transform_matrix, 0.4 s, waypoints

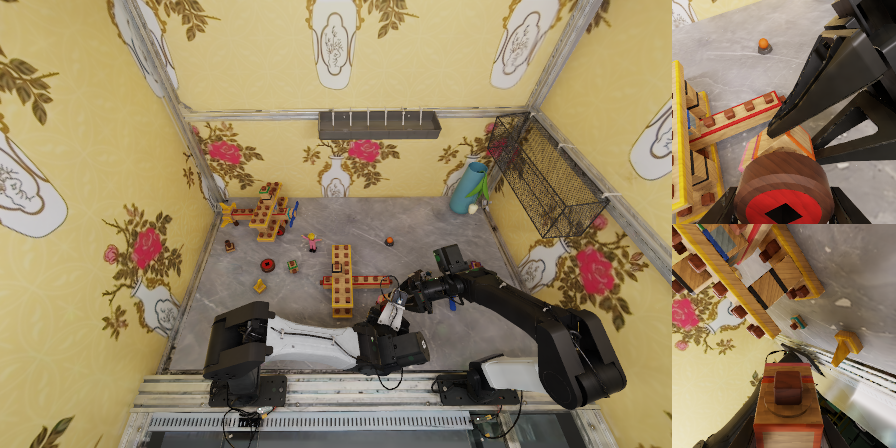R 204 -99 141, -2 88 -47, -58 -40 -71, 31. L 162 -71 154, 81 -26 -53, -38 -92 -13, 51. Camera -141 58 882, 65 1 -76, 0 -100 -2
right matrix: 0.816 -0.578 -0.025 0.204 -0.253 -0.396 0.883 -0.099 -0.520 -0.714 -0.470 0.141; gripper: 0.031
left matrix: 0.454 -0.380 0.806 0.162 -0.307 -0.916 -0.259 -0.071 0.836 -0.130 -0.533 0.154; gripper: 0.051

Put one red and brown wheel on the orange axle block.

right gripper: 0.000
left matrix: 0.456 -0.377 0.806 0.166 -0.297 -0.919 -0.261 -0.073 0.839 -0.120 -0.531 0.154; gripper: 0.009
